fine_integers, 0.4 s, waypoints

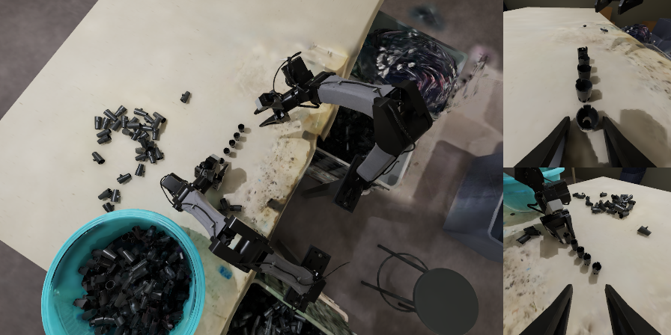R 413 -201 110, 54 67 -51, 78 -63 -1, 46. L 469 -5 18, -6 -90 -43, -100 5 2, 46. Camera 288 80 848, 9 -15 -98, -87 -50 0
41273,-20125,11019,-21799,-10264,-12259,4631,46903,-467,1805,14861,-15517,9166,4631

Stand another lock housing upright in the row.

41337,-20145,11089,-21836,-10351,-12287,4652,46903,-467,4305,14760,-15591,9205,4668
